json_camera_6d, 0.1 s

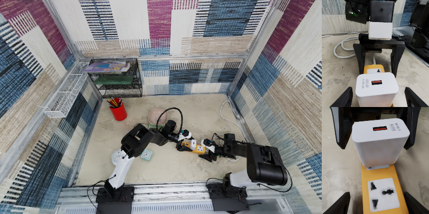R 265 283 878, -76 16 63, 34 -72 60, 75. L 195 240 865, 93 37 -7, -32 70 -64, 75. Camera 883, -2 -65 -76
{"right": {"position": [0.265, 0.283, 0.878], "rotation": [-0.552, -0.673, -0.492, 0.342, -0.721, 0.603], "gripper": 0.075}, "left": {"position": [0.195, 0.240, 0.865], "rotation": [0.186, -0.616, -0.766, -0.325, 0.697, -0.639], "gripper": 0.075}}

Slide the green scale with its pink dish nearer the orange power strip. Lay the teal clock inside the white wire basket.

{"right": {"position": [0.267, 0.289, 0.880], "rotation": [-0.574, -0.664, -0.478, 0.334, -0.724, 0.604], "gripper": 0.076}, "left": {"position": [0.194, 0.233, 0.859], "rotation": [0.164, -0.597, -0.785, -0.327, 0.718, -0.614], "gripper": 0.076}}
